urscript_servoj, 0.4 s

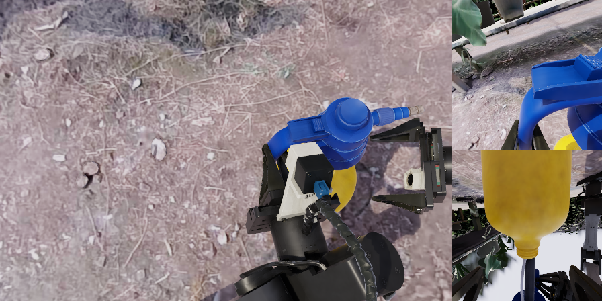R joints -7 109 71 -75 -76 73, 309 -132 206, 2 97 -22, -99 4 10, 93. L joints -62 86 77 -35 -71 -26, 303 29 361, 94 24 -23, 17 -94 -28, 14. Camera 190 27 929, 20 11 -97, 0 -99 -11
servoj([-0.1153, 1.8938, 1.2463, -1.3134, -1.3275, 1.2677]) # right
rq_move(1) # right
servoj([-1.0789, 1.5046, 1.3462, -0.6181, -1.2416, -0.4575]) # left
rq_move(217) # left

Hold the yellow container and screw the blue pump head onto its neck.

servoj([-1.0813, 1.4971, 1.2964, -0.5604, -1.2409, -0.4717]) # left
rq_move(255) # left
